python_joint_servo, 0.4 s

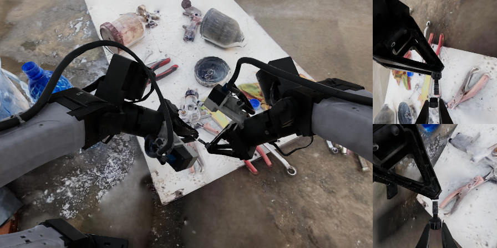R joints 21 92 56 -41 -48 -28, 236 -24 110, -13 75 -65, 78 -33 -54, 13. L joints -23 80 46 -25 40 104, 255 26 123, 13 -75 -65, -62 46 -64, 11. Camera 54 -7 562, 46 10 -88, 11 -99 -5
right.servo_j([0.364, 1.600, 0.970, -0.724, -0.839, -0.491])
right.gripper.move(0.013)
left.servo_j([-0.403, 1.404, 0.811, -0.428, 0.698, 1.814])
left.gripper.move(0.011)

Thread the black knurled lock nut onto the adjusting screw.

right.servo_j([0.361, 1.597, 0.986, -0.737, -0.843, -0.496])
right.gripper.move(0.000)
left.servo_j([-0.403, 1.404, 0.811, -0.428, 0.699, 1.815])
left.gripper.move(0.000)
